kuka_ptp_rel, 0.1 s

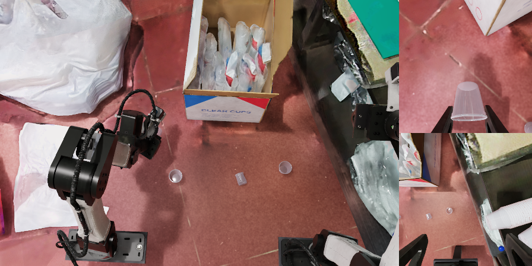R joints -13 77 97 -83 -5 -12, 277 -331 459, 45 -2 -89, -1 -100 2, 94. L joints -10 112 32 20 10 18, 330 191 83, 45 -26 -85, -51 -86 0, 37. Camera -2 34 1211, 29 1 -96, 4 -100 0

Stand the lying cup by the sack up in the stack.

L: PTP_REL {A1 -3.52, A2 0.13, A3 4.50, A4 -11.06, A5 -1.65, A6 -2.82}
L: GRIP(34.4)
